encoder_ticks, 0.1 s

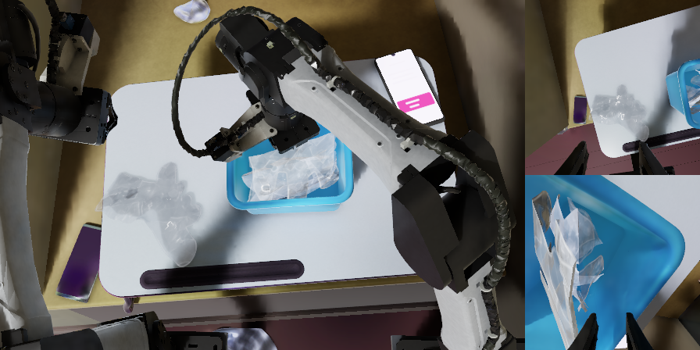R joints 40 116 104 -70 1 -80, 325 35 131, 12 6 -99, 86 49 14, 27. L joints 13 78 89 -78 8 21, 285 272 265, 40 -5 -92, -16 -99 -2, 45. Camera -37 -19 862, 37 10 -92, 3 -99 -10
2501,3366,3229,1248,2065,1136,27,2197,2937,3058,1156,2139,2288,45

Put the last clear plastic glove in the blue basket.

2495,3375,3328,1106,2065,1256,27,2193,2954,2986,1215,2163,2411,44
